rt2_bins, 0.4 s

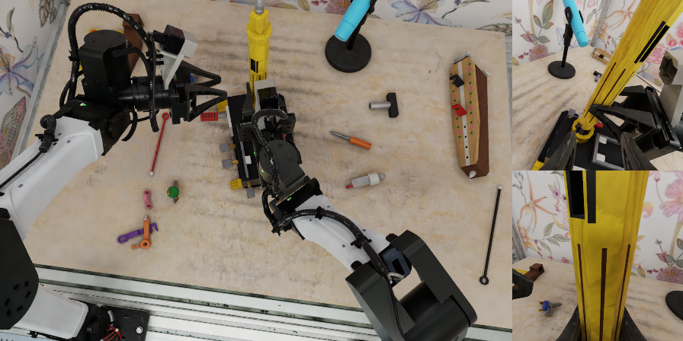R 470 42 172, 95 31 0, 31 -95 -1, 30. L 447 112 198, 34 -91 -25, -83 -41 37, 42. Camera 159 1 764, 25 4 -97, 13 -99 -1

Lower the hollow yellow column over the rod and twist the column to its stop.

0 128 128 128 128 128 128 255 128 128 128 128 128 128 140
